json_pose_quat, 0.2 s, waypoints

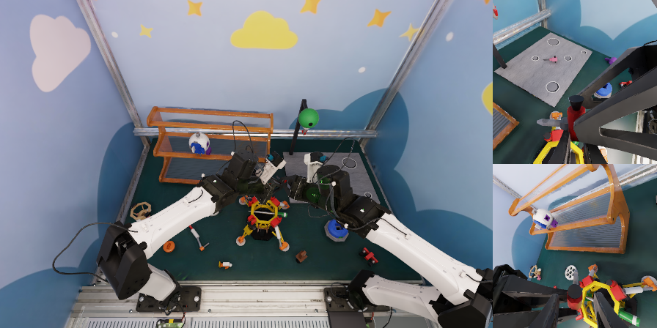R 280 -70 292, 70 54 -46, 21 -77 -60, 34. L 277 -42 275, 34 -80 -49, -87 -47 16, 14. Camera -138 74 882, 64 -2 -77, 0 -100 2
{"right": {"position": [0.280, -0.070, 0.292], "rotation": [0.334, -0.853, 0.032, -0.400], "gripper": 0.034}, "left": {"position": [0.277, -0.042, 0.275], "rotation": [0.317, 0.762, -0.406, 0.392], "gripper": 0.014}}

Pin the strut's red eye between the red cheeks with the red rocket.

{"right": {"position": [0.286, -0.066, 0.292], "rotation": [0.332, -0.855, 0.035, -0.398], "gripper": 0.035}, "left": {"gripper": 0.000}}
